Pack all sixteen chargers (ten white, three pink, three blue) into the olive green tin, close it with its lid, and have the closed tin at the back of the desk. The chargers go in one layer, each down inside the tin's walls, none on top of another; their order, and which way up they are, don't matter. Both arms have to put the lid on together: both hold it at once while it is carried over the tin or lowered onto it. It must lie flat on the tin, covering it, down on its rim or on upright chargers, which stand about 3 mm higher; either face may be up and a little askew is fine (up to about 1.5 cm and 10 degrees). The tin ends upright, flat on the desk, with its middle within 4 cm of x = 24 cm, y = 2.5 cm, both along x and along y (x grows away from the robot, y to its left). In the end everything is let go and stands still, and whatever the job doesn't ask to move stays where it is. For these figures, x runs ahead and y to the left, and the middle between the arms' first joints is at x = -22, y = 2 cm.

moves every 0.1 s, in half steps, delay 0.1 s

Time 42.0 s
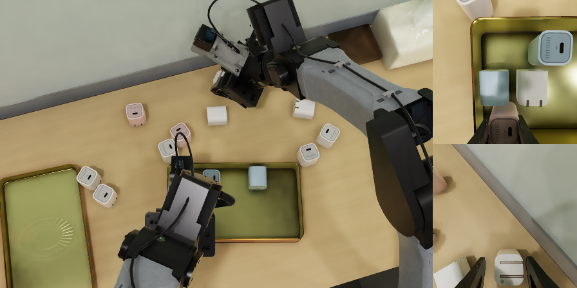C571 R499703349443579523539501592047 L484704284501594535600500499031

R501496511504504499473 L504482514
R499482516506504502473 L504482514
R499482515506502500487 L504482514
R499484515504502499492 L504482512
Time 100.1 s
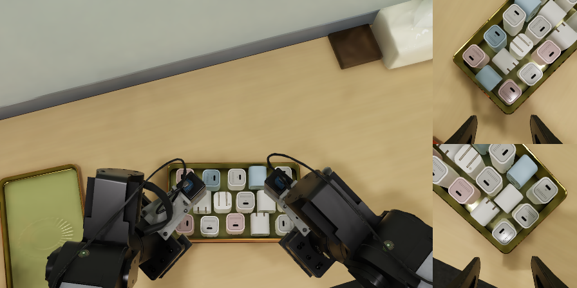C571 R530693280478595524570499571059 L480692281529590532570502429059

R508520490494498498500 L496532482489500501500
R508520490494498498500 L497526484491500501500
R508520490494498498500 L499514491
R507514492 L499506496
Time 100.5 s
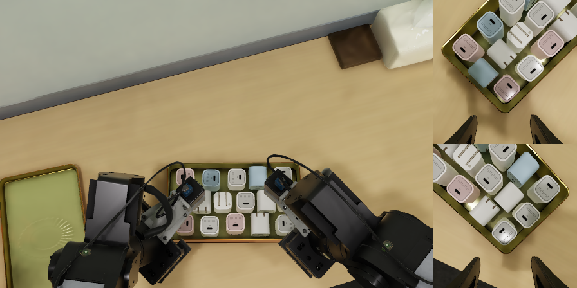C571 R531694280478595523570499571059 L479695278529591529571500429059

R504508495
R501504498
hold
hold
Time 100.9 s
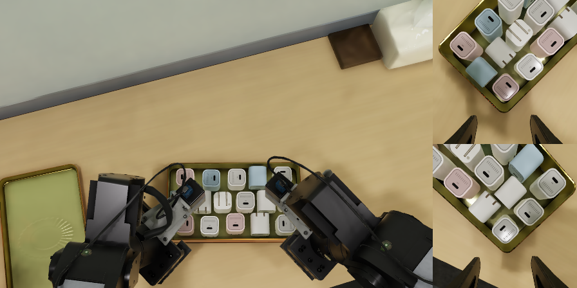C571 R531695279479595521570500572059 L479696278529592528571500429059

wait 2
R499520504 L502518505
R495538509 L506538508
R499548502 L504548501
R503546497 L504548495
